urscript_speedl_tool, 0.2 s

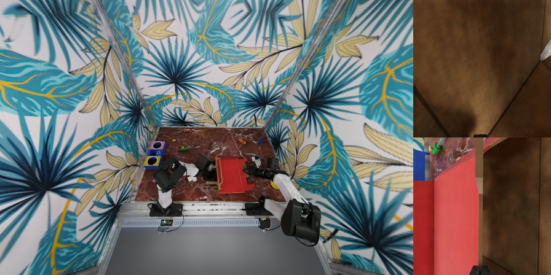R 275 771 327, -76 53 38, 58 82 2, 2. L 92 868 293, 75 63 -19, 61 -78 -16, 0. Camera 890, 1 78 63, 100 -2 0

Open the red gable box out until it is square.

speedl(in_tool([0.000, -0.011, -0.001, 0.04, -0.02, -0.01]), a=5) # right
rq_move(255) # right
speedl(in_tool([-0.002, -0.018, 0.006, 0.04, -0.01, -0.03]), a=5) # left
rq_move(255) # left
